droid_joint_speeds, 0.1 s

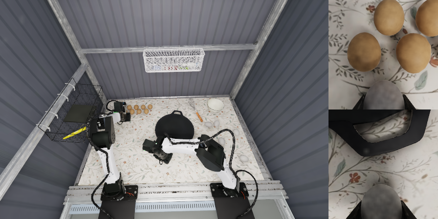R joints 67 124 92 -60 10 97, 186 51 30, 14 -9 -99, -50 -86 1, 42. L joints 6 124 80 -11 4 5, 522 349 25, 58 0 -82, -1 -100 0, 42. Camera -132 45 890, 64 0 -77, -2 -100 -2

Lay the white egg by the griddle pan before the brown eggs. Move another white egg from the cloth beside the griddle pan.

[0.01, 0.00, -0.01, 0.00, 0.00, 0.01, 0.59, 0.00, 0.00, 0.01, 0.00, 0.00, 0.00, 0.59]
